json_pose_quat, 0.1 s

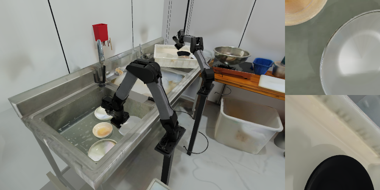R 478 -810 211, 40 -71 -58, -48 -70 54, 47. L 336 337 7, 20 -23 -95, -2 -97 23, 56. Camera -193 848 707, 48 -68 -55, -82 -58 0
{"right": {"position": [0.478, -0.810, 0.211], "rotation": [0.358, 0.875, -0.153, 0.290], "gripper": 0.047}, "left": {"position": [0.336, 0.337, 0.007], "rotation": [0.115, 0.988, 0.000, 0.100], "gripper": 0.056}}

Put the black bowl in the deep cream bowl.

{"right": {"position": [0.481, -0.810, 0.169], "rotation": [0.338, 0.888, -0.154, 0.270], "gripper": 0.048}, "left": {"rotation": [0.115, 0.988, -0.001, 0.100]}}
